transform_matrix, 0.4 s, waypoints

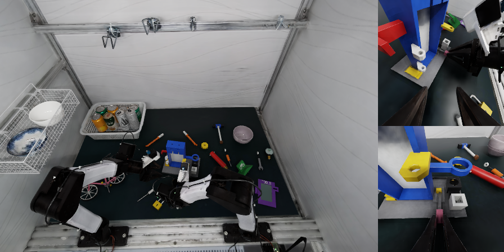R 251 -48 35, 84 -18 -51, -19 -98 3, 12. L 262 86 74, 8 -84 -54, -95 -23 23, 51. Camera -138 -58 879, 65 -1 -76, -2 -100 -1
right matrix: 0.505 -0.191 0.842 0.251 -0.075 -0.981 -0.178 -0.048 0.860 0.027 -0.509 0.035; gripper: 0.012
left matrix: 0.316 -0.945 0.080 0.262 -0.490 -0.235 -0.840 0.086 0.813 0.226 -0.537 0.074; gripper: 0.051

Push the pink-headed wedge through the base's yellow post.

right matrix: 0.494 -0.292 0.819 0.249 -0.145 -0.956 -0.253 -0.043 0.857 0.006 -0.515 0.036; gripper: 0.007
left matrix: 0.315 -0.946 0.082 0.262 -0.490 -0.235 -0.839 0.086 0.813 0.224 -0.538 0.074; gripper: 0.052
